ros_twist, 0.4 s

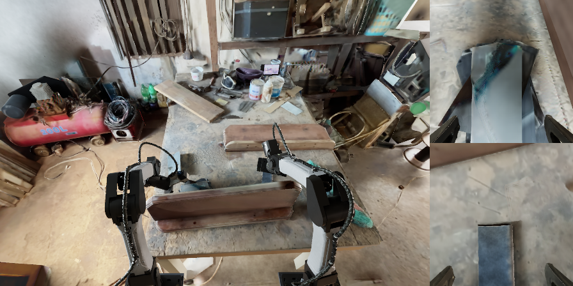R 469 -219 58, 47 -16 -87, -27 -96 3, 92. L 374 201 33, 5 -76 -65, -100 -9 2, 92. Camera -83 42 872, 67 1 -75, 0 -100 -2

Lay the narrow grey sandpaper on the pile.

right_twist: {linear: {x: 0.000, y: 0.000, z: -0.003}, angular: {x: 0.01, y: 0.01, z: 0.01}}
right_gripper: {position: 0.093}
left_twist: {linear: {x: 0.005, y: 0.081, z: 0.126}, angular: {x: 0.00, y: 0.00, z: 0.20}}
left_gripper: {position: 0.093}
